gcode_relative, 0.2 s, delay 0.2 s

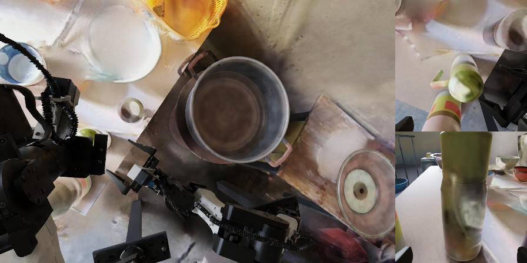R 292 208 74, 71 70 -2, 70 -71 1, 94. L 347 268 251, 20 -9 -98, -29 -96 3, 93. Camera 331 145 714, -1 -24 -97, -18 -96 24

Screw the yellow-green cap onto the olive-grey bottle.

M2
